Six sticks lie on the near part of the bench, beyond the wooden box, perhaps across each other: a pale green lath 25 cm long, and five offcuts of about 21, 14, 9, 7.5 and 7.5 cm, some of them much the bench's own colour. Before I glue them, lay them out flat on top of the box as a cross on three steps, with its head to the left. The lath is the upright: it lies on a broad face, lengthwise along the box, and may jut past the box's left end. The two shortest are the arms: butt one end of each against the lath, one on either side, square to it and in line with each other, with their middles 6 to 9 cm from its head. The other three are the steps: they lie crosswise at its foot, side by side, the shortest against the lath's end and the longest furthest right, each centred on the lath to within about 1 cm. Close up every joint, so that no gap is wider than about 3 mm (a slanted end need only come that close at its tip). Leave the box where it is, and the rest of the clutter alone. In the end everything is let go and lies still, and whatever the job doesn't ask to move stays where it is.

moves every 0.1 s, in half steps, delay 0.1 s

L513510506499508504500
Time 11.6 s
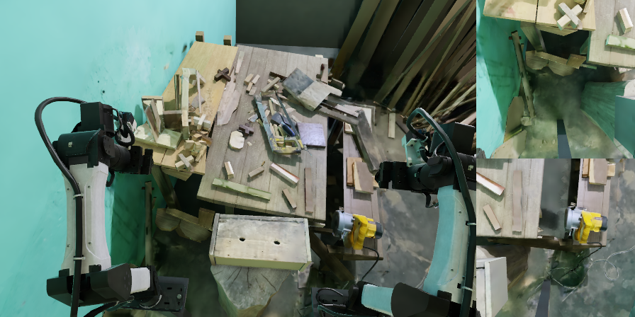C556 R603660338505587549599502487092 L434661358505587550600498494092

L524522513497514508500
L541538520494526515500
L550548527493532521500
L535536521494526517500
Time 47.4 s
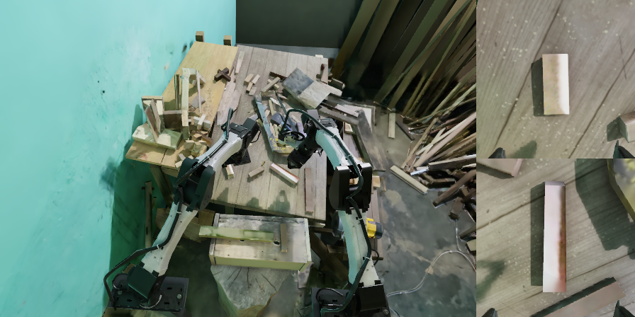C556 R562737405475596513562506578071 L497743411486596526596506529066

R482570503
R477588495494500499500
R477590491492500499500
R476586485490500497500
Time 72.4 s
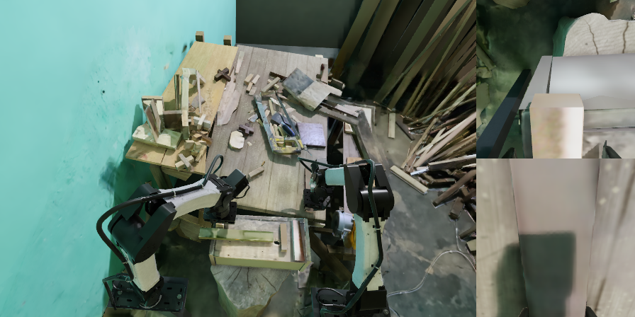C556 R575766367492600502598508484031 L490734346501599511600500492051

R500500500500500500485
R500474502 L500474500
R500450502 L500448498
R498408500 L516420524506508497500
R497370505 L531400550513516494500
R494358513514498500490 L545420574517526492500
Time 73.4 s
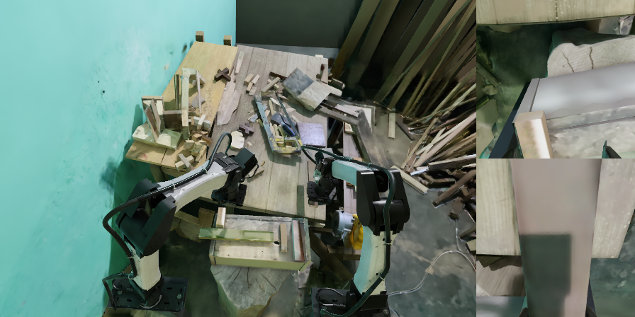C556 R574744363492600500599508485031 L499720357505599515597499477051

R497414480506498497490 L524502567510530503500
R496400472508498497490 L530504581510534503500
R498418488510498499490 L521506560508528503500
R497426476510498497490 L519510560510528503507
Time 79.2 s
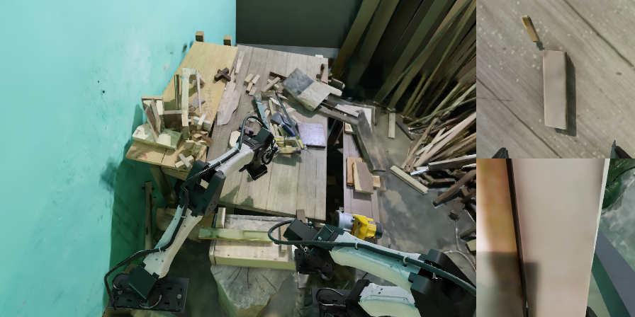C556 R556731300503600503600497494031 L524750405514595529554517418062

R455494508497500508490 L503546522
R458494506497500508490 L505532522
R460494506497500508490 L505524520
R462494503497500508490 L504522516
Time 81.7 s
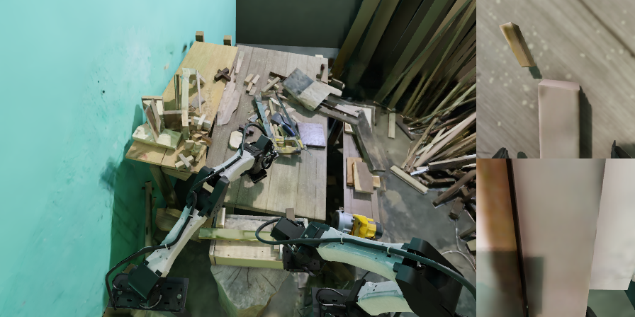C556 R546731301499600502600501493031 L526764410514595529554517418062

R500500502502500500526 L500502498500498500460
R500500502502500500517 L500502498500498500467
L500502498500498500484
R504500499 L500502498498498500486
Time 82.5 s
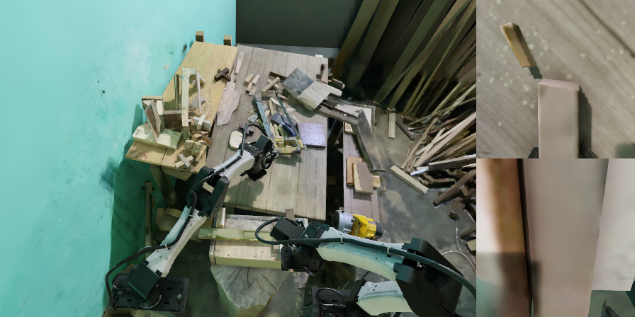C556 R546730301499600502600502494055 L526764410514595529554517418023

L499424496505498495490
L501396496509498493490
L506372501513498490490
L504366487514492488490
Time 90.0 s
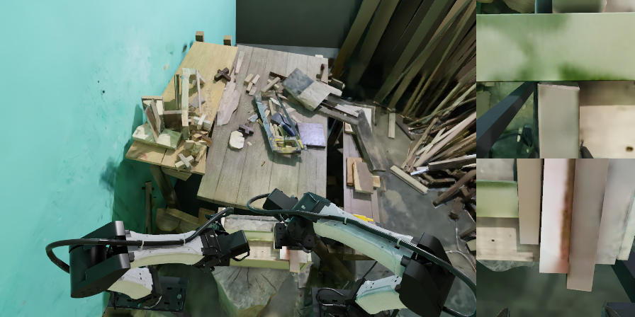C556 R539710311499600503600501494055 L485733319499595533600502496022

L517494506
L514494502
L510496501
L506498501
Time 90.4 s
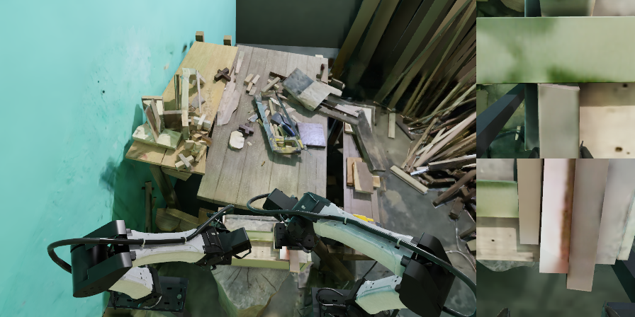C556 R539710311499600503600501494055 L487733319500595531600501496022

hold
hold
hold
hold
L500500500500500500526
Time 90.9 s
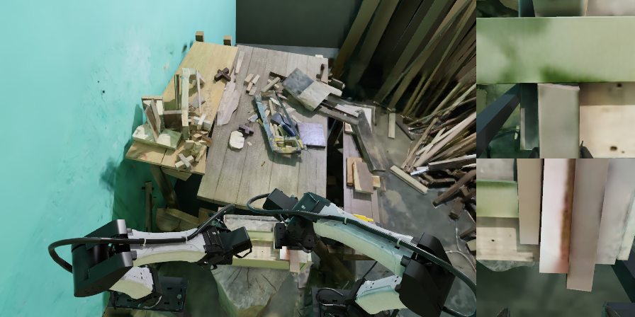C556 R539710311499600503600501494055 L488733319501595531600501495022

L500500500500500500526
L498500500500500500517
hold
hold
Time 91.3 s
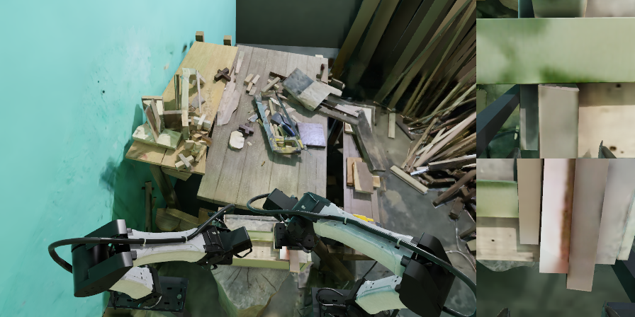C556 R539710311499600503600501494055 L488732319501595531600501495046

hold
L499480492
L498458486
L506422485503500495500
L516396486507500491500
L528382500514498486500
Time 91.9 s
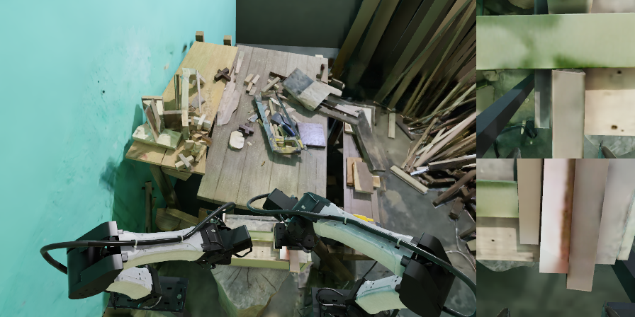C556 R539710311499600503600501494055 L487725317498596529600504495046

L536378515520496483500
L536376527524496483500
L534374529526496482500
L533374532526496482500
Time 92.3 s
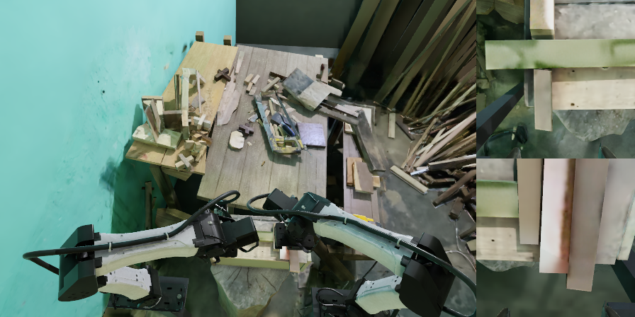C556 R539710311499600503600501494055 L493705319505593536600497495046

L531374532526496484500
L529384530524496486500
L526398527523496489500
L519428520519498493500
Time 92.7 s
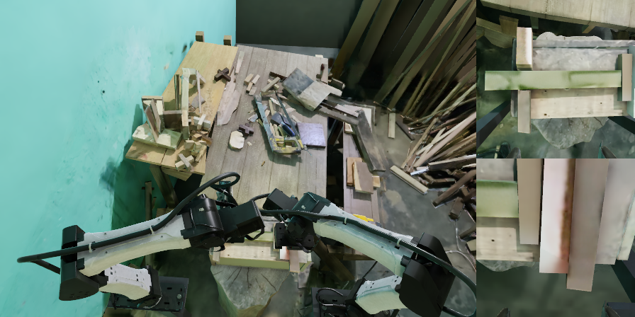C556 R539710311499600503600501494055 L498684324514587547599487495046

L512448514516498498500
L505472509510498501500
L503488506506498501500
L498496502
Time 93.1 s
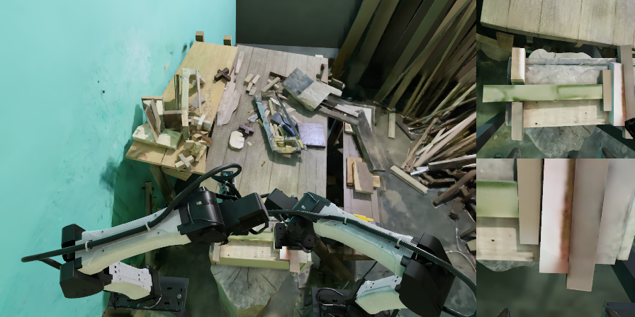C556 R539710311499600503600501494055 L501675326516584552599485495046

hold
hold
hold
hold
hold
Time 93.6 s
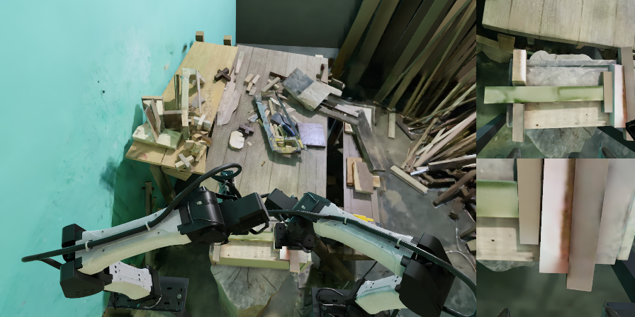C556 R539710311499600503600501494055 L500675327515584553599485495046

hold
hold
hold
hold
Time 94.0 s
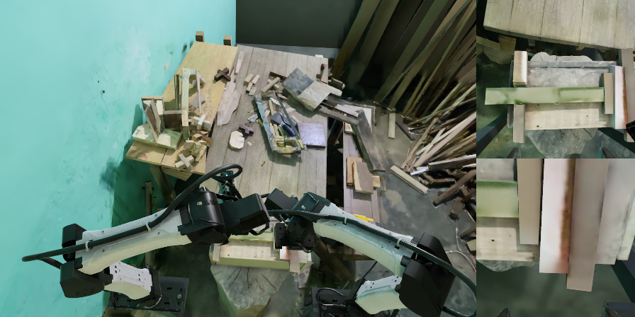C556 R539710311499600503600501494055 L500675327515583553599486495046

hold
hold
hold
hold
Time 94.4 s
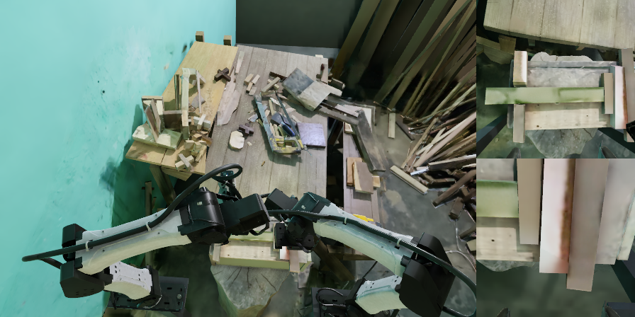C556 R539710311499600503600501494055 L500675327515583553599486495046

hold
hold
hold
hold
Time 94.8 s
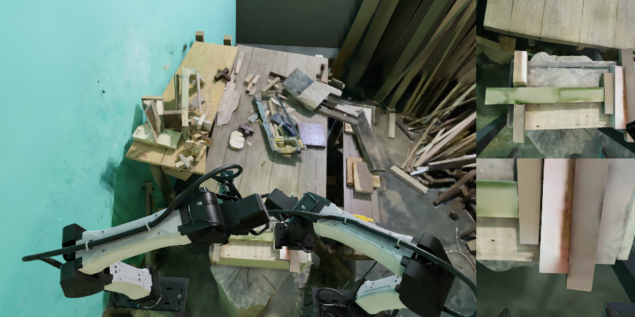C556 R539710311499600503600501494055 L500675327515583553599486495046

hold
hold
hold
hold
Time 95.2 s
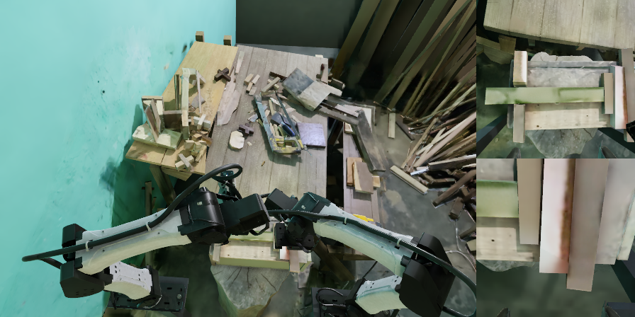C556 R539710311499600503600501494055 L500675327515583553599486495046

done
